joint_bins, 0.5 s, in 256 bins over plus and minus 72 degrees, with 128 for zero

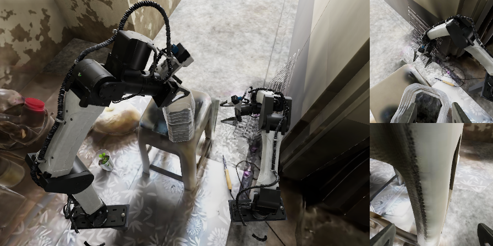R joints -11 155 113 -66 -71 -111, 464 -230 328, 9 95 -30, 100 -8 4, 93. L joints -47 102 140 -76 13 11, 258 -29 772, 36 -72 -60, -90 -44 -1, 39. Camera -128 -29 1219, 52 -1 -85, -4 -100 -1

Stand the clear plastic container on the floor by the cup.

128 128 128 128 128 128 254 127 127 107 129 127 133 109
